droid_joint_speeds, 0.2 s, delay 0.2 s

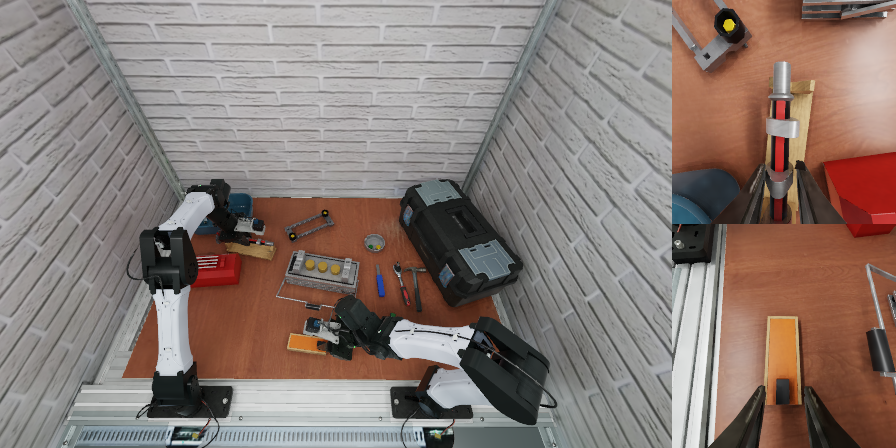R joints 54 75 25 1 -17 -23, 141 -26 56, 12 68 -72, 99 -14 4, 37. L joints 0 136 120 -70 21 98, 479 245 66, 6 -35 -93, -98 15 -12, 24. Camera -123 -59 886, 64 0 -77, 0 -100 1

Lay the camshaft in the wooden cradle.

[0.00, 0.00, 0.00, 0.00, 0.00, 0.00, 0.58, -0.01, 0.08, 0.06, -0.07, -0.02, 0.11, 1.00]
